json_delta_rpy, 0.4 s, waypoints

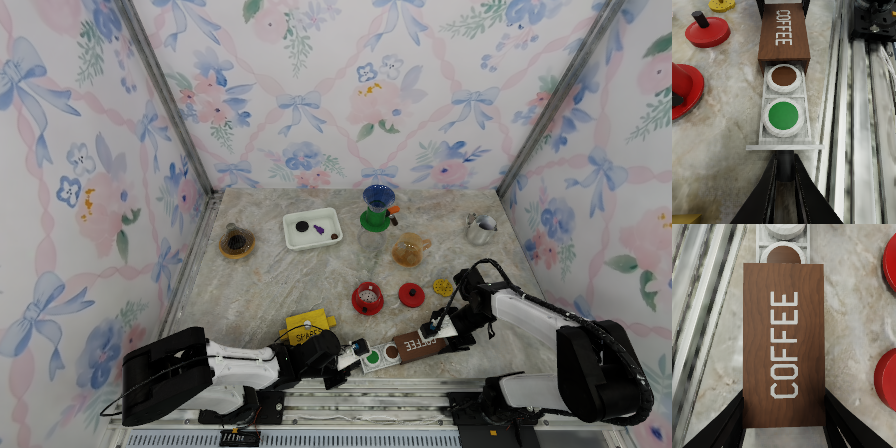R 162 -200 24, -11 43 -89, 96 27 1, 66. L 99 32 23, 20 -71 -68, -96 -27 0, 16. Camera -120 83 879, 63 0 -78, 0 -100 1

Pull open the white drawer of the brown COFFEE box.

{"right": {"position": {"x": 1.6, "y": -9.0, "z": -0.3}, "rotation": {"roll": -1.0, "pitch": -0.2, "yaw": -0.6}, "grip": 0.27}, "left": {"position": {"x": -4.6, "y": 13.9, "z": -2.9}, "rotation": {"roll": -0.4, "pitch": -0.1, "yaw": -0.4}, "grip": 0.00}}
